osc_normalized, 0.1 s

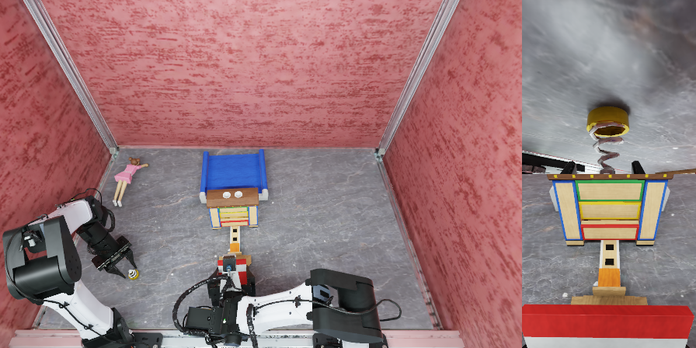R 172 15 104, 91 5 -42, 6 -100 0, 78. L 195 336 45, -29 -35 -89, 77 -64 0, 35. Camera -126 -62 893, 64 0 -77, 0 -100 0

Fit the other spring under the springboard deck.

[0.000, 0.000, 0.000, 0.000, 0.000, 0.000, -0.56, -0.001, -0.003, -0.006, 0.002, -0.004, -0.002, 0.24]
